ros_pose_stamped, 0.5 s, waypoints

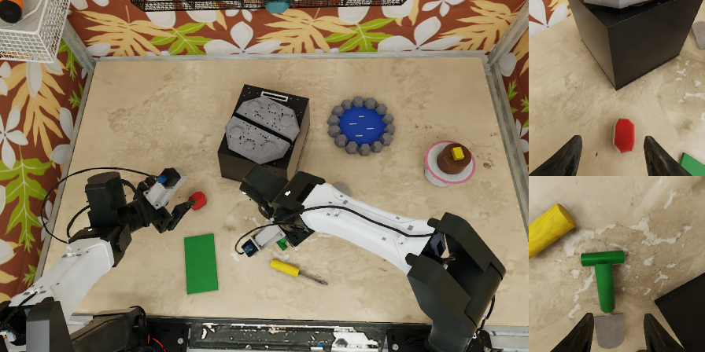R 243 -8 67, 17 2 -99, 77 62 15, 48. L 303 234 84, 61 -55 -57, -72 -68 -11, 62. Camera 3 0 866, 40 6 -91, 3 -100 -5
right_pose: {position: {x: 0.2433, y: -0.0077, z: 0.0665}, orientation: {x: 0.433, y: 0.897, z: 0.048, w: 0.072}}
right_gripper: {position: 0.0476}
left_pose: {position: {x: 0.3030, y: 0.2339, z: 0.0837}, orientation: {x: 0.803, y: -0.375, z: 0.442, w: 0.137}}
left_gripper: {position: 0.0622}

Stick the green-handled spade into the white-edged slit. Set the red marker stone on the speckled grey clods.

right_pose: {position: {x: 0.2401, y: -0.0144, z: 0.0599}, orientation: {x: 0.429, y: 0.900, z: 0.031, w: 0.070}}
right_gripper: {position: 0.0483}
left_pose: {position: {x: 0.2946, y: 0.2300, z: 0.0762}, orientation: {x: 0.803, y: -0.376, z: 0.436, w: 0.153}}
left_gripper: {position: 0.0624}
